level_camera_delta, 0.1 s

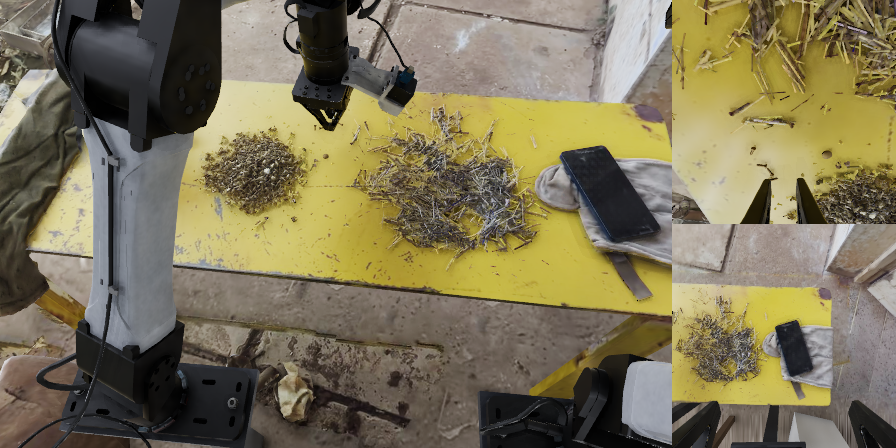R 302 245 323, 5 88 48, 99 1 -11, 95. L -33 509 480, 0 100 1, -27 1 -96, 20. Camera 551, -4 86 51, 100 5 0

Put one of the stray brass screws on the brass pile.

L512502517504499497499
